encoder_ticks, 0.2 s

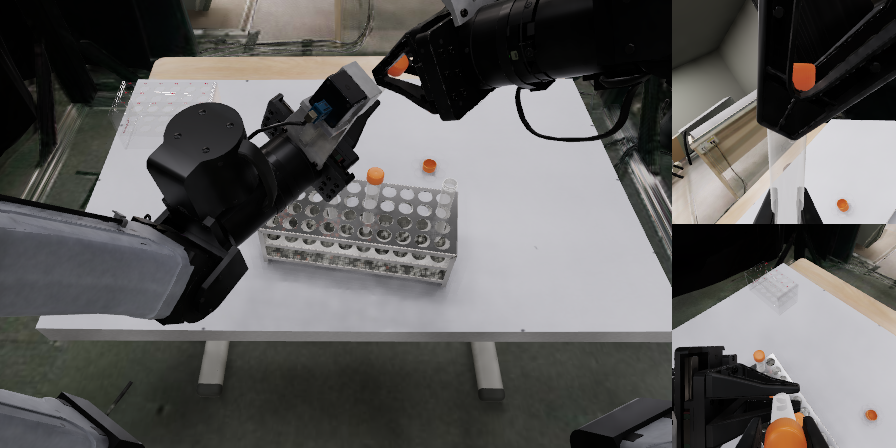R joints 23 68 68 -38 -21 -13, 298 -37 295, 54 62 -57, 74 -68 -4, 26. L joints -32 82 23 64 12 26, 322 -13 234, 72 -69 8, -58 -67 -46, 14. Camera -56 14 549, 59 0 -81, 0 -100 0
2310,2817,2817,1620,1809,1897,26,1683,2986,2312,2778,2181,2349,14

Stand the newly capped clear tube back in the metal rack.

2310,2815,2814,1628,1806,1900,12,1682,2985,2312,2778,2179,2348,0
